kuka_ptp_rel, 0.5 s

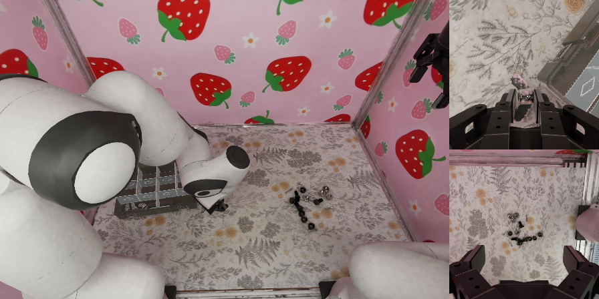R joints -4 -38 -6 -122 -4 84 35, 321 -385 519, 0 0 -100, -100 -1 0, 85. L joints -9 4 -26 -156 41 148 104, 312 126 65, 12 32 -94, 65 69 32, 20. Camera -114 53 866, 64 0 -77, -2 -100 -2

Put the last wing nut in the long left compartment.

L: PTP_REL {A1 3.98, A2 -14.62, A3 6.52, A4 -9.66, A5 -17.39, A6 4.85, A7 7.15}
L: GRIP(0.5)
